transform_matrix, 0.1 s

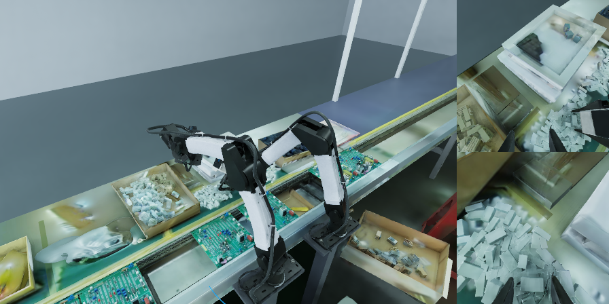R 433 59 39, 54 46 -70, 68 -73 4, 35. L 497 151 187, 53 -52 -67, -70 -71 0, 32. Camera -310 550 824, 67 -48 -56, -58 -82 0
right matrix: 0.494 0.680 0.542 0.433 0.499 -0.732 0.463 0.059 0.712 0.041 -0.701 0.039; gripper: 0.035
left matrix: 0.474 -0.704 0.528 0.497 -0.471 -0.710 -0.524 0.151 0.744 -0.001 -0.669 0.187; gripper: 0.032

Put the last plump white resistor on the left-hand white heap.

right matrix: 0.496 0.673 0.549 0.435 0.493 -0.739 0.460 0.058 0.714 0.042 -0.698 0.042; gripper: 0.033
left matrix: 0.474 -0.704 0.528 0.496 -0.472 -0.710 -0.523 0.151 0.744 -0.001 -0.669 0.189; gripper: 0.036
